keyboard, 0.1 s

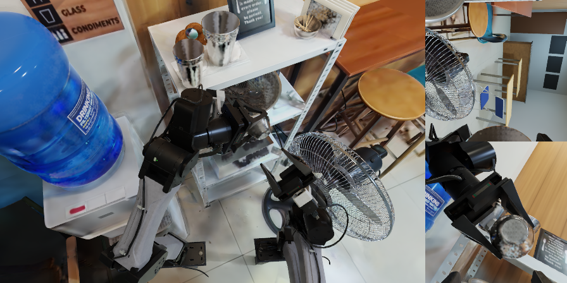R 136 526 246, -64 -64 43, 77 -48 42, 59. L 89 468 317, 85 32 42, 29 -95 14, 61. Camera 458, -2 87 50, 100 2 0

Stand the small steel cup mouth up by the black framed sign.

R> d5 f4 w6 k2 e1 j1 x1 L> d4 r5 w8 i3 q1 j2 x3
